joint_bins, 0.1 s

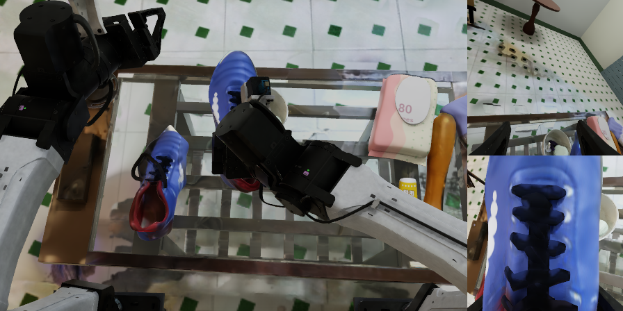R joints 54 89 70 -34 12 45, 274 31 185, 53 36 -77, 17 -93 -32, 82. L joints -8 77 69 -15 14 -22, 421 180 324, 86 -36 -37, -19 -89 42, 73. Camera 0 0 869, 35 6 -94, 2 -100 -5

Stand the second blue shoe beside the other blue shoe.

133 138 141 113 128 139 110 127 128 129 128 127 128 201
